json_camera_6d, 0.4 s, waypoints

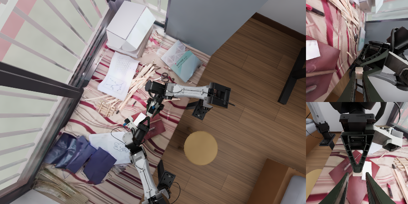R -19 78 982, -43 84 34, -89 -46 3, 39. L -30 99 975, 42 -80 43, 17 -40 -90, 15. Camera 1127, 0 -7 -100
{"right": {"position": [-0.019, 0.078, 0.982], "rotation": [-0.184, 0.283, -0.941, -0.886, -0.463, 0.034], "gripper": 0.039}, "left": {"position": [-0.030, 0.099, 0.975], "rotation": [-0.889, -0.457, 0.031, 0.173, -0.398, -0.901], "gripper": 0.015}}

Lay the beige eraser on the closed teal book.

{"right": {"position": [-0.019, 0.078, 0.983], "rotation": [-0.184, 0.283, -0.941, -0.886, -0.462, 0.034], "gripper": 0.008}, "left": {"position": [-0.030, 0.099, 0.975], "rotation": [-0.889, -0.457, 0.031, 0.173, -0.398, -0.901], "gripper": 0.000}}
